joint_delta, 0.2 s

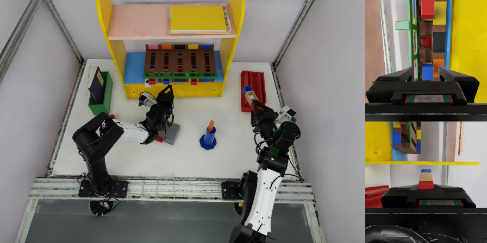R joints -22 28 29 -5 -37 87, 257 -301 294, 97 26 -5, 5 1 100, 24. L joints -45 104 44 59 -33 -91, 393 30 196, 98 -21 0, 0 0 -100, 42. Camera -198 -24 969, 49 -1 -87, 1 -100 1

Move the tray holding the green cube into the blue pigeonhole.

R500500500500500500495 L437528542479423493501
